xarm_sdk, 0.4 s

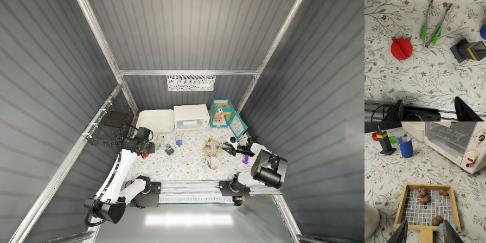R 257 -274 120, 46 79 -41, 87 -50 1, 45. L 197 282 205, 33 5 -94, 16 -99 1, 60. Camera -115 49 882, 63 0 -77, -1 -100 -1
right.set_servo_cartesian([257.3, -273.8, 119.6, 178.9, -65.7, 60.9])
right.set_gripper_position(410)
left.set_servo_cartesian([196.5, 282.0, 205.5, 179.7, -19.2, 9.4])
left.set_gripper_position(553)

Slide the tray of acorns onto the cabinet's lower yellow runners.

right.set_servo_cartesian([243.0, -292.2, 82.9, 181.0, -66.1, 57.7])
right.set_gripper_position(405)
left.set_servo_cartesian([196.5, 281.9, 205.7, 179.6, -19.2, 9.4])
left.set_gripper_position(546)
